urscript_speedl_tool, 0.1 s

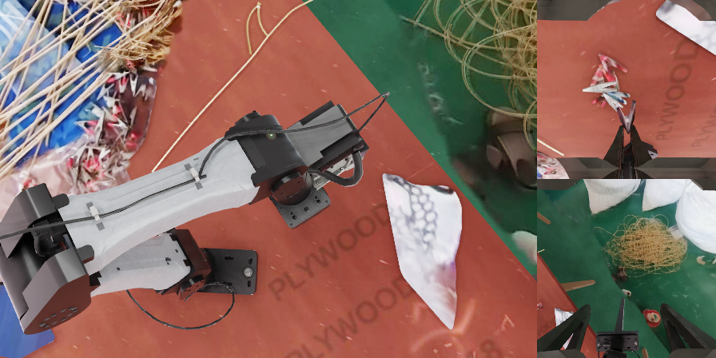R 366 518 257, 3 86 51, 100 0 -6, 92. L -137 781 119, -4 100 -3, 53 -1 -85, 10. Camera 844, -23 96 18, 97 23 0

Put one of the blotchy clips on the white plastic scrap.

speedl(in_tool([0.000, 0.000, 0.000, 0.00, 0.00, 0.00]), a=5) # right
rq_move(0) # right
speedl(in_tool([0.000, 0.000, 0.000, 0.02, -0.05, 0.00]), a=5) # left
rq_move(240) # left
